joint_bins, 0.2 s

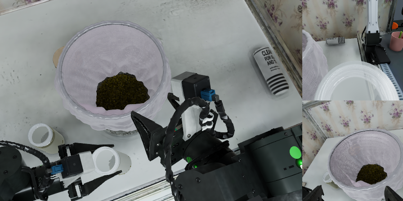R joints 88 67 78 -56 60 61, 149 -53 370, 88 33 -34, 22 -92 -32, 73. L joints -35 42 32 -11 55 20, 110 56 261, -3 -98 -21, -100 4 -6, 49. Camera 13 9 835, 31 -12 -94, -35 -94 0

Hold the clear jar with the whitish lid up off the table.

152 151 155 116 117 113 199 139 129 133 130 129 126 20
